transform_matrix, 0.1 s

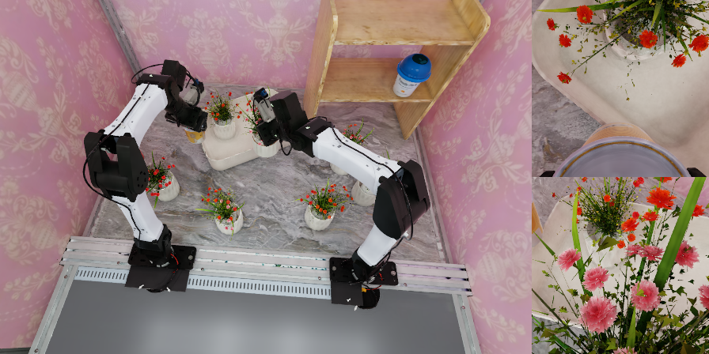R 365 29 226, 60 52 -61, 68 -73 3, 19. L 399 255 164, 30 -16 -94, -34 -94 5, 73. Camera -193 -15 902, 49 2 -87, 7 -100 1
right matrix: 0.431 0.678 0.596 0.365 0.434 -0.734 0.522 0.029 0.791 0.034 -0.611 0.226; gripper: 0.019
left matrix: 0.891 -0.341 0.299 0.399 -0.307 -0.939 -0.155 0.255 0.333 0.047 -0.942 0.164; gripper: 0.073

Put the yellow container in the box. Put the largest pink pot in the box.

right matrix: 0.423 0.637 0.644 0.407 0.375 -0.770 0.516 0.029 0.825 0.023 -0.565 0.247; gripper: 0.000
left matrix: 0.910 -0.134 0.391 0.406 -0.121 -0.991 -0.057 0.249 0.396 0.005 -0.918 0.181; gripper: 0.032
